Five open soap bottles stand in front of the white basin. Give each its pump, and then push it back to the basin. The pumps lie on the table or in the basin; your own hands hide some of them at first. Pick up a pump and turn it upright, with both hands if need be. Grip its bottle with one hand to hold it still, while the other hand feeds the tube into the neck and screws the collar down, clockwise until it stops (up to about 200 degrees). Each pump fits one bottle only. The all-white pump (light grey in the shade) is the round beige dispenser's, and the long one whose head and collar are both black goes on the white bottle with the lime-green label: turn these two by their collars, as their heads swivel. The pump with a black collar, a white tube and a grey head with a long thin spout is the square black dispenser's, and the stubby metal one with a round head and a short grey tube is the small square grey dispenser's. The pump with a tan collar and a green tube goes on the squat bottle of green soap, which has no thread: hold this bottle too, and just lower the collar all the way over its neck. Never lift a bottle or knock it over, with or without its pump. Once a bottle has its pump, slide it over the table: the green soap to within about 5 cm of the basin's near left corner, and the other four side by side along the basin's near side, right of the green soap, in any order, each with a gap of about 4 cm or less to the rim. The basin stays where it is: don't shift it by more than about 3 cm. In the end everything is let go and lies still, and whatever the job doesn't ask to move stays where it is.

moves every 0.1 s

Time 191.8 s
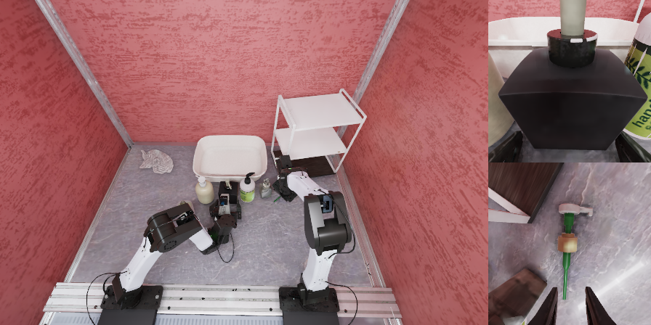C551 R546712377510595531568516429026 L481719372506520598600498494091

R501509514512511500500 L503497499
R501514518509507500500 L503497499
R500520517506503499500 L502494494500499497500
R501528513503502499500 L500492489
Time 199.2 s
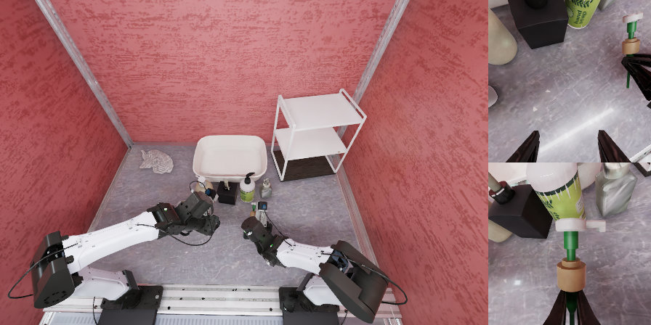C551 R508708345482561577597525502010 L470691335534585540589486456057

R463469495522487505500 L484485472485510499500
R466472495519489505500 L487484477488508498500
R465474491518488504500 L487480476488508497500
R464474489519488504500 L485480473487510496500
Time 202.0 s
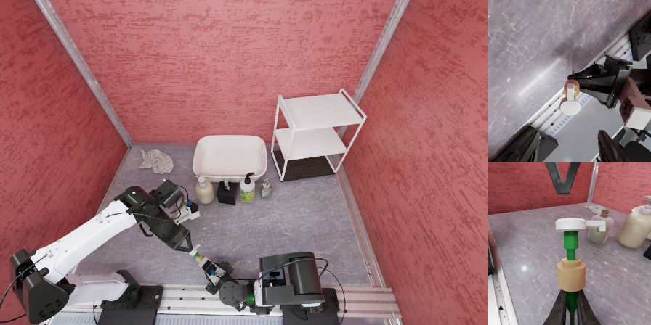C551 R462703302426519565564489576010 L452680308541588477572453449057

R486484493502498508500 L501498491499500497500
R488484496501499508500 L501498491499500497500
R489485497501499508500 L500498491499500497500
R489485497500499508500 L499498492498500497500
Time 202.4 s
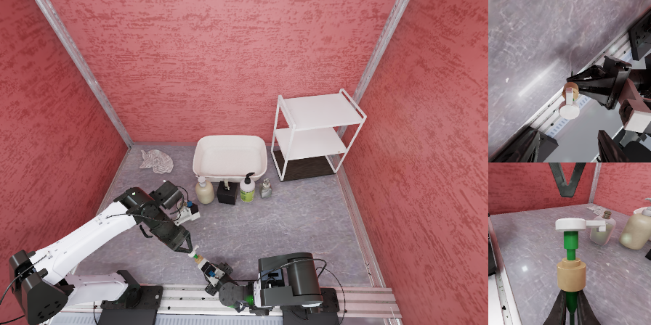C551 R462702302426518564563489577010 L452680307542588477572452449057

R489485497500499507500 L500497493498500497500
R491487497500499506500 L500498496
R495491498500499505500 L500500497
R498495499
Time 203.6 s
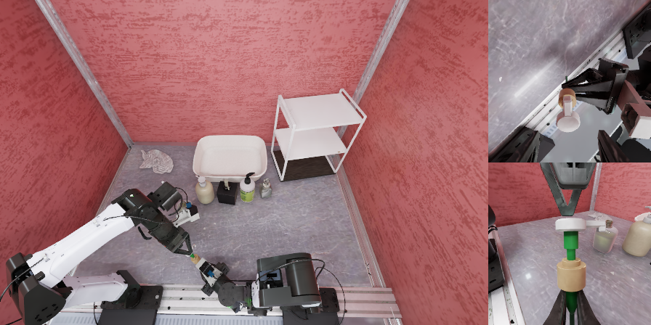C551 R459699301424513564564493577010 L453680305544586476570450450057

L513521500503499501500
L514522501504498501500
L513520503504498501500
L511518505505498501500
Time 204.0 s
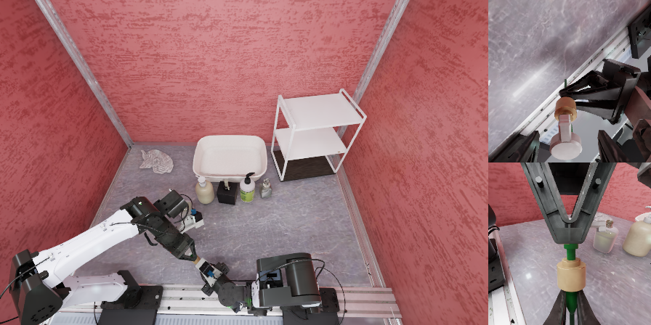C551 R459699301424513564563493577010 L456687303543586475570450450057

L509517503504499501500
L507515503504499501500
L506512504503499501495
L505511504503499502495
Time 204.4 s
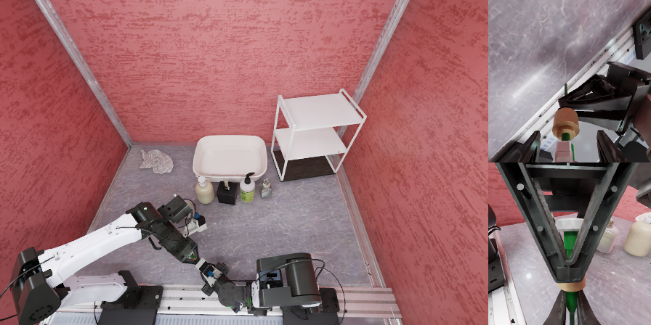C551 R459699301424513563563493577010 L458691301543587475570450449054

L505510504503499502492
L504511503503499502494
L503511503502499503500
L502512502502500503500
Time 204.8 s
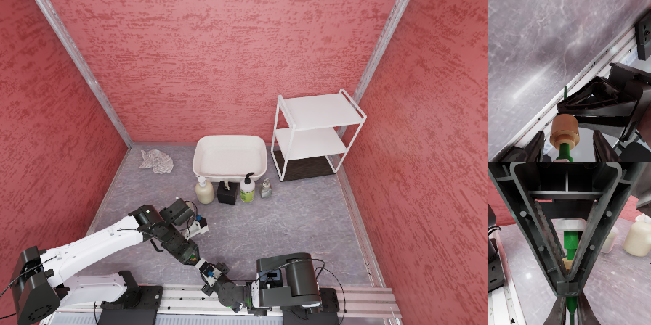C551 R459699301424513563563493577010 L459693300543587475570451449047

L502509503502500503500
L501508504502500503500
L501506505502499503500
L500506505502499503500
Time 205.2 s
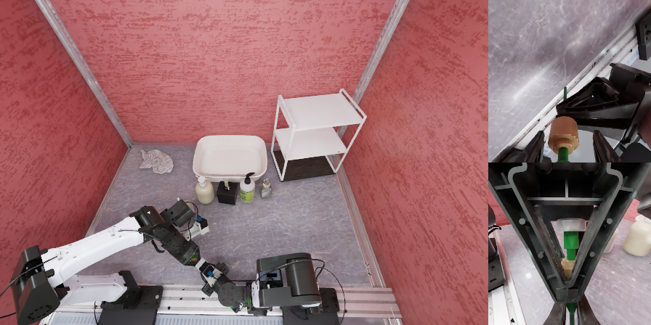C551 R459699301424513563563493577010 L459694300543587475570451448047

L500506504502499503500
L500506504
L500505504
L500504503
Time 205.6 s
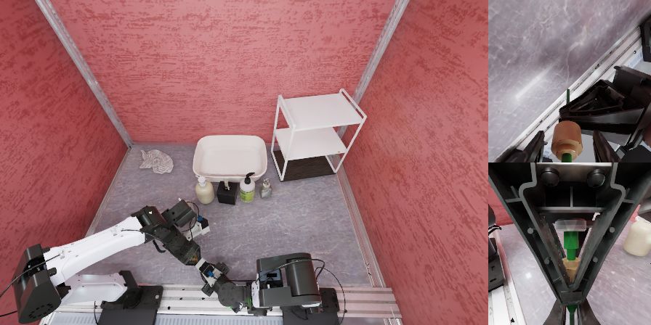C551 R459699301424513563563493577010 L459695301541588477572453448047

L500502502
hold
hold
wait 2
L500500499499500499491
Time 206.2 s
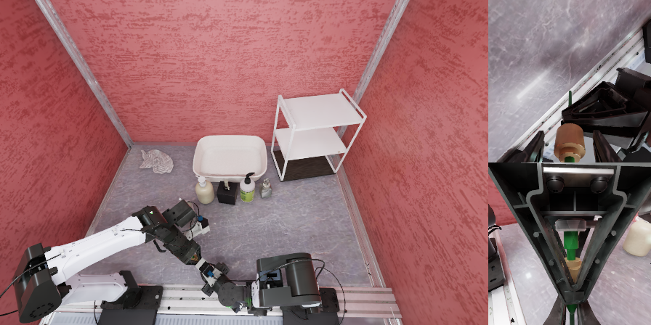C551 R459699301424513563563493577010 L459695302541589478572454448047

L500500499499500499491
L500499499499500500482
L500498500499500499482
L501498500500500499482
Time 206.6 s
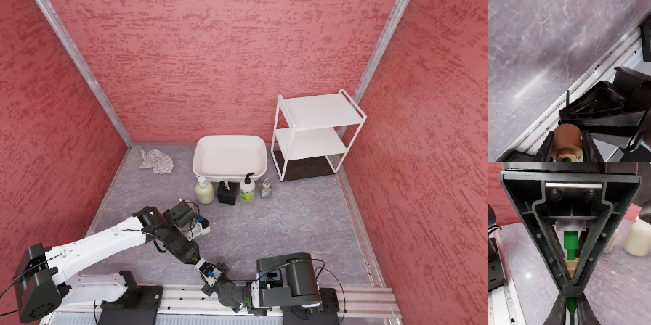C551 R459699301424513563563493577010 L459695301541588476571453448026

L499499501501500501483
L499500501501500501491
L498499501501500501491
L498499502501500501491
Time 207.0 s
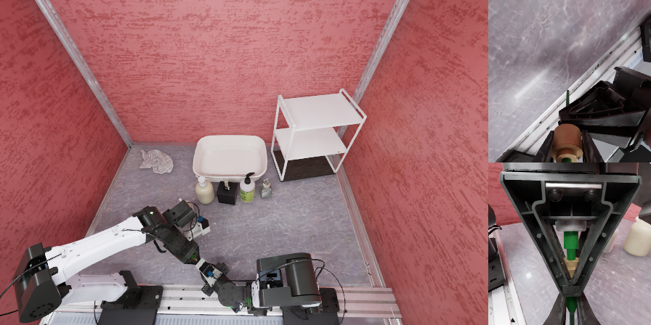C551 R459699301424513563563493577010 L459695301541588476571453448025

L499499501
hold
hold
hold
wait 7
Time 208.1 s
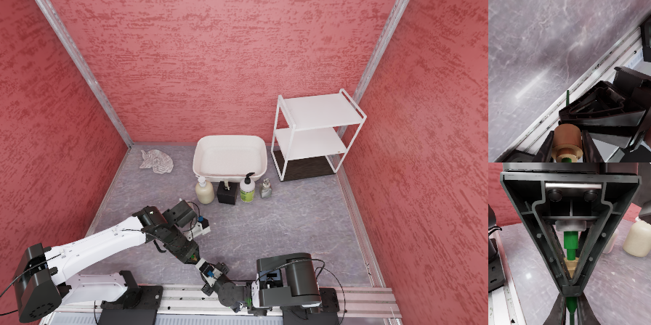C551 R459699301424513563563493577010 L459695301541588477571453448025

R500501500500500499522
R500501500500500499522
R500501500500500499514
L502500498
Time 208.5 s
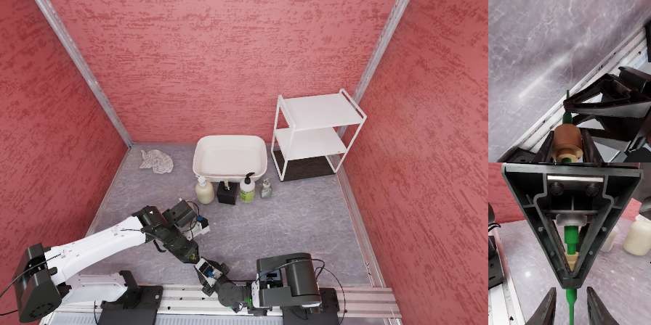C551 R459700301424514563563492577031 L459695302539589478573455448025

R499498500 L502500498
R499497500 L502500498
R506497497500502501500 L502500498
R513496494500503501500 L502500498
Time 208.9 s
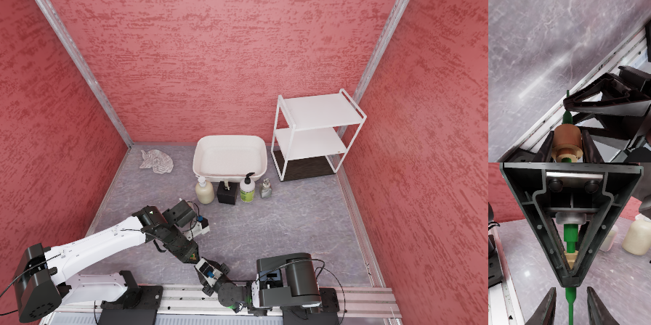C551 R460700301424515564563491577031 L459695302539589478572455447025

R523494487500503501500 L502500498
R528488483500503503500 L502500498
R514488492501507504540 L499498509499497502490
R498492503501511504540 L496495520500493505490
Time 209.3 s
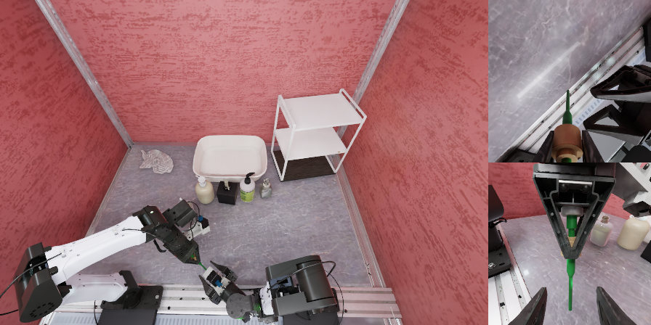C551 R466699296425514565564490576061 L459695302540589477573454449025

R485497512501513503533 L494492529501490508490
R481501513501513502513 L491490533502489510490
R478504519501514502507 L487489536503487512490
R476506525501516502500 L483488538503485513490
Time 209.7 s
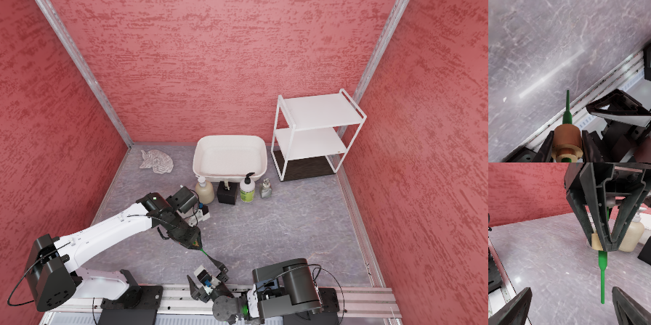C551 R459699299433511573573490568083 L459691313538591483579459455025

R475507530501518502500 L482487539503484514490
R477507533501518503500 L479485538503484514490
R479508535501518503500 L477484537502484515490
R481509536501517502500 L474484535502483515490
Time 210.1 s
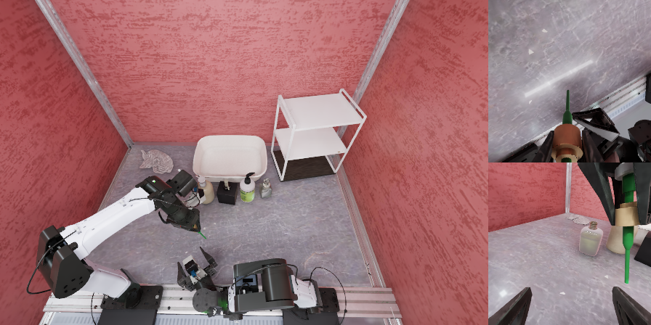C551 R450701309446508584584492554084 L457685327532594492588467466025

R483510537501517502500 L471483534502483515490
R485509537501517502500 L468483532502483515490
R486511538501518502500 L466483531502484515490
R489512538501518502500 L465483530503484515490
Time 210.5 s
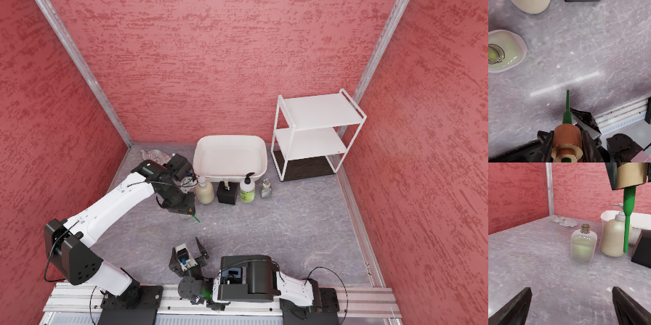C551 R444703319459506591591494541084 L452679337525597500594475477025

R490513537502517502500 L464483529503484515490
R492513537502517502500 L463483529503484514490
R492513536501515502500 L465486530503485513490
R493510532501513502500 L469491527502487511490
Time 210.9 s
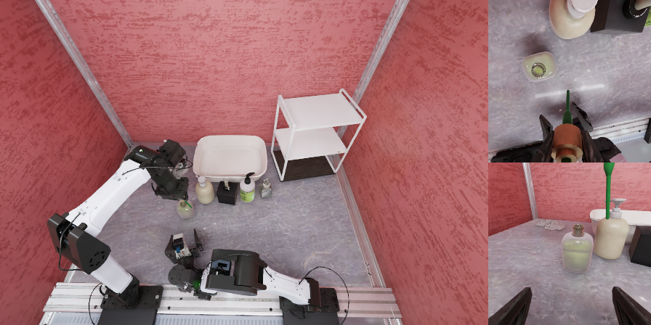C551 R440707330474503597597497526084 L444672348517598507598483490025

R495509527501511501500 L473494523502489510490
R496509522501509501500 L477496518501491509490
R497510518501507500500 L480496515501492508490
R497509515500506499500 L482497513501493507490
